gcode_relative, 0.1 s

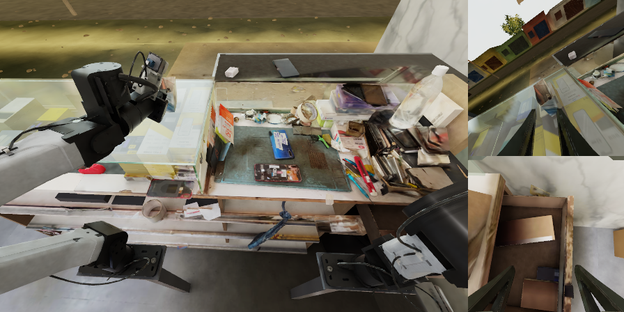R 68 -572 40, 8 -54 -84, -100 -8 -4, 90. L 359 228 283, 98 -8 -19, -17 -86 -48, 32. Camera -90 -1 549, 64 5 -77, 5 -100 -2

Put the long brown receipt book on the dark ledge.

T1 G91 G1 X5.5 Y-1.3 Z-3.1 A-0.6 B0.4 C-0.2 S90.3
T2 G91 G1 X0.0 Y0.0 Z0.0 A0.0 B0.0 C0.0 S31.8
